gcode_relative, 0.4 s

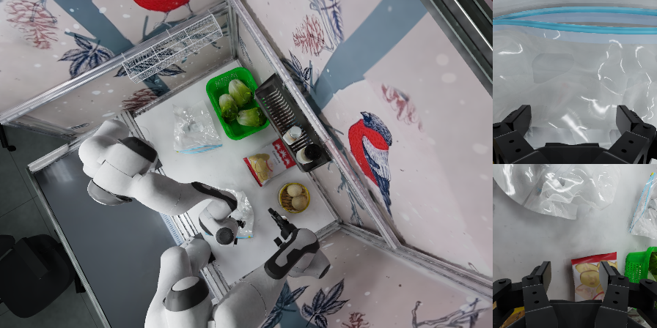R 459 -310 170, -15 69 -71, -1 71 70, 50. L 251 -250 41, 0 -1 -100, -80 60 -1, 85. Camera 430 -113 1177, 4 8 -100, 86 -51 0

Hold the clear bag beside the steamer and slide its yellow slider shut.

T1 G91 G1 X0.6 Y-0.3 Z0.4 A0.0 B-0.1 C0.0 S49.8
T2 G91 G1 X17.6 Y50.5 Z0.3 A0.2 B-0.1 C11.3 S85.0
